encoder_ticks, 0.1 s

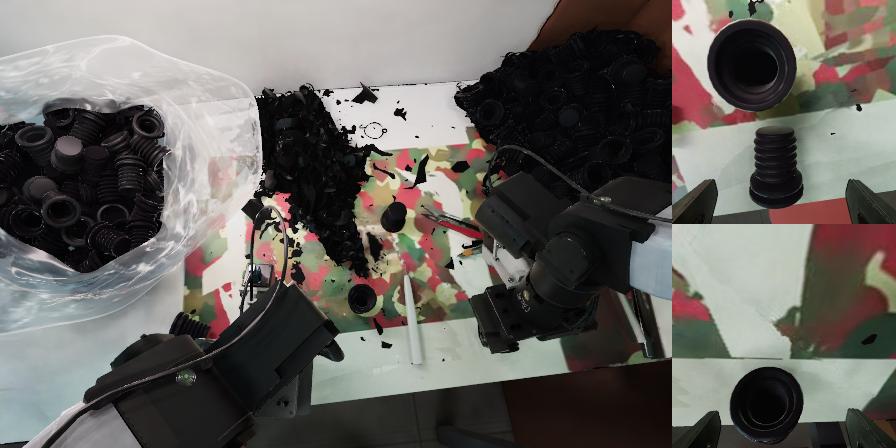R joints 26 97 55 -62 -1 20, 196 -212 31, -21 -8 -97, 11 -99 6, 79. L joints -51 86 48 -44 -6 -43, 179 113 45, 17 -5 -98, -14 -99 2, 80. Camera 148 48 541, 39 -7 -92, -9 -100 4
2343,3147,2677,1347,2037,2271,79,1463,3025,2599,1543,1981,1557,80

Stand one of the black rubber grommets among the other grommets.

2323,3230,2750,1302,1987,2235,78,1383,2949,2501,1638,1843,1479,80
